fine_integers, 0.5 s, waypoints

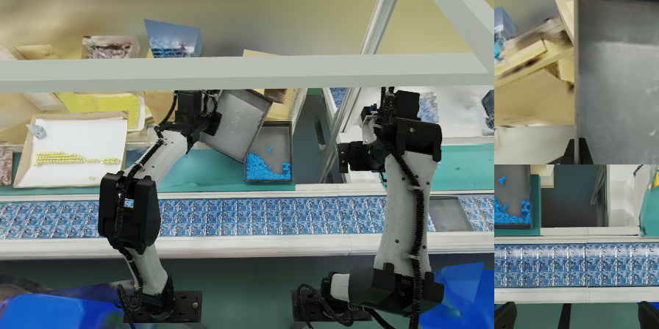R 273 -281 284, 44 -1 -90, -1 -100 1, 94. L 525 107 202, 81 -23 -53, -39 -90 -21, 2. Camera -134 -6 866, 57 0 -82, -1 -100 -1
27278,-28099,28389,30517,-71,7043,9400,52515,10679,20232,26432,-7157,15128,219

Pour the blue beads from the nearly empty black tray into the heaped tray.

27274,-28095,28396,30517,-70,7046,9400,45556,16727,16232,27836,-1216,9821,0
